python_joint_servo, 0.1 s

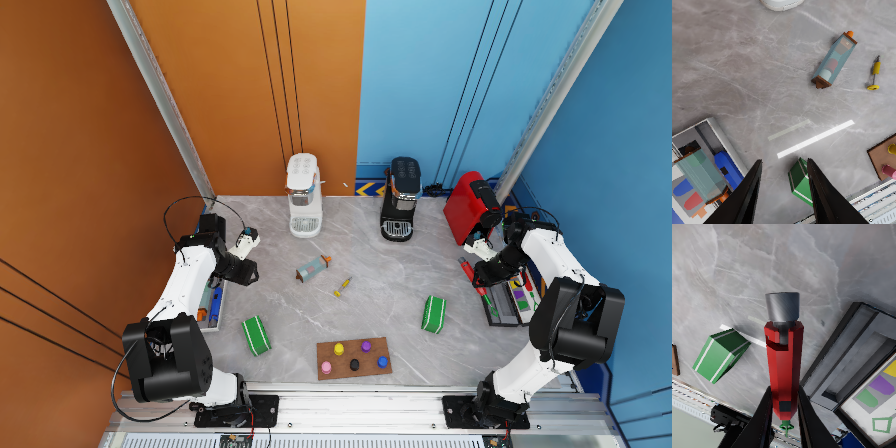R joints -14 98 78 -70 -12 -35, 304 -348 110, 4 20 -98, 37 -92 -17, 24. L joints 9 84 68 -58 16 29, 310 311 137, 28 -23 -93, -39 -91 10, 47. Camera -123 59 877, 64 1 -76, 1 -100 0
right.servo_j([-0.250, 1.708, 1.357, -1.215, -0.205, -0.617])
right.gripper.move(0.024)
left.servo_j([0.156, 1.464, 1.181, -1.014, 0.273, 0.506])
left.gripper.move(0.047)

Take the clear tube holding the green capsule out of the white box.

right.servo_j([-0.265, 1.717, 1.369, -1.197, -0.118, -0.474])
right.gripper.move(0.001)
left.servo_j([0.238, 1.540, 1.220, -1.073, 0.193, 0.482])
